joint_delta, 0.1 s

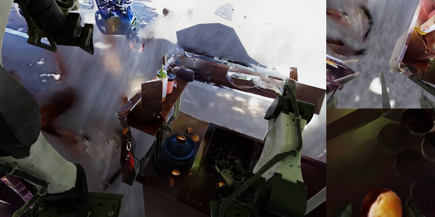R joints -21 170 28 70 -29 -54, 217 -224 -247, 45 36 -82, 61 -79 -1, 60. L joints 12 78 100 -84 7 12, 282 268 304, 48 -2 -88, -4 -100 1, 92. Camera -177 16 548, 73 3 -69, 6 -100 3

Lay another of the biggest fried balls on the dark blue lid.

R497526522512500498499
